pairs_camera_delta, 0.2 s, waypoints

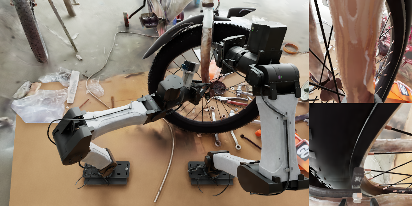R 202 -179 585, -28 -51 81, 13 82 56, 26. L 190 -70 680, 84 -37 39, 52 42 -74, 26. Camera 843, 2 -54 -84

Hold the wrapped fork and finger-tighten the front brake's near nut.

R: position x=-1 y=-6 z=+8 rotation rx=+0.1 ry=+0.3 rz=-0.4 grip=-1 | L: position x=-2 y=-9 z=-5 rotation rx=+1.3 ry=+0.0 rz=-1.7 grip=-7
